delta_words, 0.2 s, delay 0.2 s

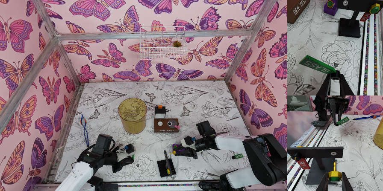R 152 791 279, -94 29 -19, -19 1 98, 21. L -82 802 242, 72 68 13, 26 -10 -96, 15. Camera 887, -1 77 64, 100 2 0

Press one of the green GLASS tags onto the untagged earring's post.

R right 0 close 10 L right 75 up 18 away 12 tipaway 9 cw 1 tipright 16 close 6
